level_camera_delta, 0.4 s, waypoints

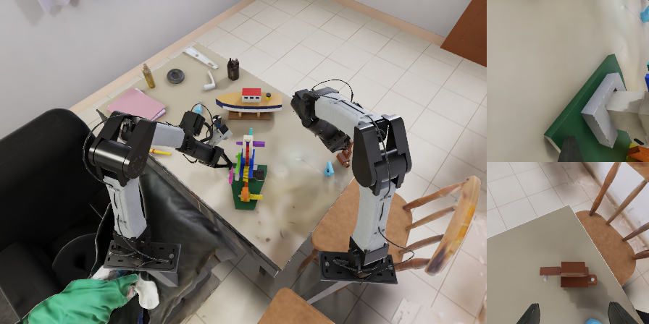R 311 744 542, 67 73 13, 33 -13 -93, 56. L -54 833 508, 77 64 -4, 53 -66 -53, 0. Camera 857, 0 85 53, 100 1 0

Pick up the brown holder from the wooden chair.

R507491503504501498501 L497511497497499504500
